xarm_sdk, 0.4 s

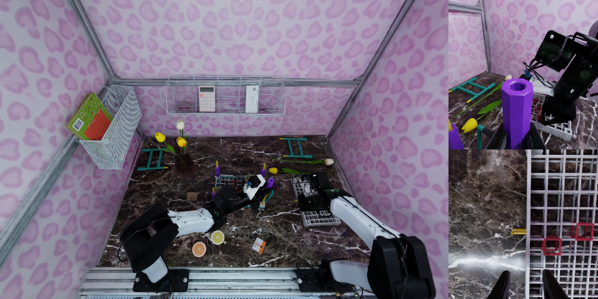R 274 -282 68, 33 2 -94, 6 -100 0, 31. L 273 -98 226, 43 -90 -1, -90 -43 0, 19. Camera -81 59 886, 63 1 -77, 0 -100 -1
right.set_servo_cartesian([274.1, -282.4, 68.2, 180.0, -19.4, 3.6])
right.set_gripper_position(282)
left.set_servo_cartesian([273.3, -97.9, 226.5, -165.9, -89.4, -78.5])
left.set_gripper_position(171)

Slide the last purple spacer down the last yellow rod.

right.set_servo_cartesian([274.2, -282.3, 68.2, 180.0, -19.4, 3.6])
right.set_gripper_position(273)
left.set_servo_cartesian([274.6, -97.7, 213.6, -168.9, -88.7, -75.5])
left.set_gripper_position(0)
